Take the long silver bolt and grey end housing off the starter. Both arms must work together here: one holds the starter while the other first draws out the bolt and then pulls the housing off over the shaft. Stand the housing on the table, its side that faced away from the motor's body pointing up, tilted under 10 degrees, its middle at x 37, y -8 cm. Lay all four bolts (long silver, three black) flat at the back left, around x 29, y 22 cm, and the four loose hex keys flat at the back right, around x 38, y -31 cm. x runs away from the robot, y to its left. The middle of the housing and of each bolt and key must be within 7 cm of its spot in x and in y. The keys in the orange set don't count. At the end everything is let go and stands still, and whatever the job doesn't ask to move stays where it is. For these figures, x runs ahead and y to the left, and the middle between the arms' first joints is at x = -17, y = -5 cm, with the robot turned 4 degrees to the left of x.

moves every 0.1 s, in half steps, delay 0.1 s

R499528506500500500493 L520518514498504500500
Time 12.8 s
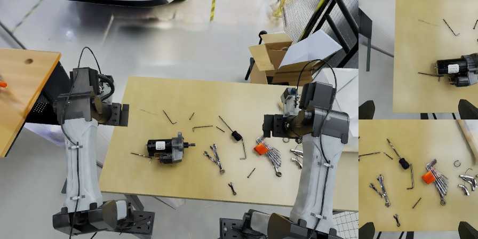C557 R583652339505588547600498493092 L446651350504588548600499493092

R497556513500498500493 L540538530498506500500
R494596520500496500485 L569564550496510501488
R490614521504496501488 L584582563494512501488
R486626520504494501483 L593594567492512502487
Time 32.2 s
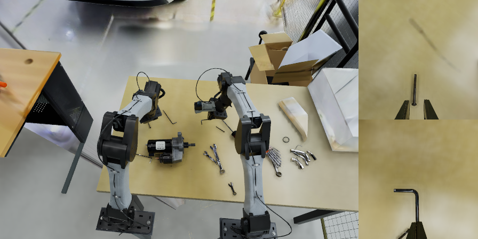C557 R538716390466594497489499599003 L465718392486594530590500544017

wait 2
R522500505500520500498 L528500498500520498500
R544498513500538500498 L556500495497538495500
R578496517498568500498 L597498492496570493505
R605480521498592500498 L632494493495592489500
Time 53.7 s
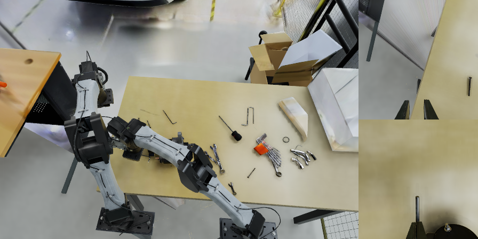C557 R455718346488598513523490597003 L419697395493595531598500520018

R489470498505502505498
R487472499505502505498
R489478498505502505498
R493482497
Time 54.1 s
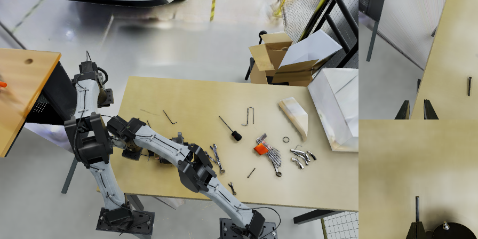C557 R454716346487598514524489596003 L419697395493595531598500520018

R497488497
R498488500
R500488500
R500490500
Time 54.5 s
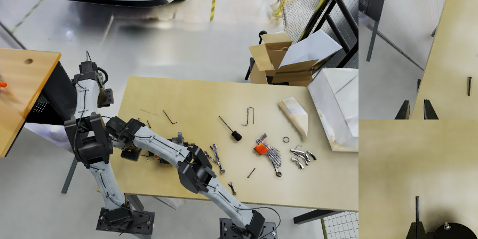C557 R453716346487598515524488596003 L419697395493595531598500520018

R502490500
R502490500
R502490500
R500494500
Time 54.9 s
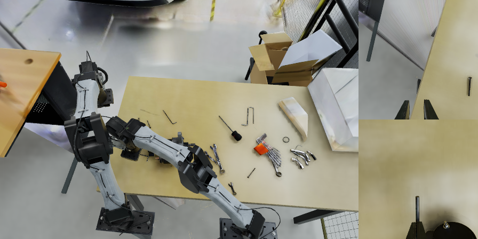C557 R453715346486598516525488596003 L419697395493595531598500520018

hold
hold
hold
R516476482500506498498
R533448466500514498498
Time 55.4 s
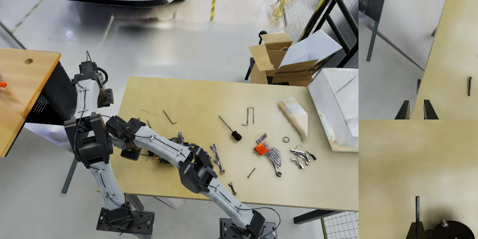C557 R454715345487598515525488596003 L419697395493595531598500520018

R558408448500524502498
R574376438503534503498
R609390463503544503498
R634420494503552503498
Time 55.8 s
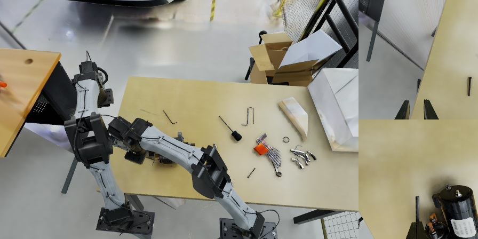C557 R466696335488598518537488592003 L419697395493595531598500520018

R654470529500556498498
R662500562499558496498
R665514575497556497498
R664514572497552497498
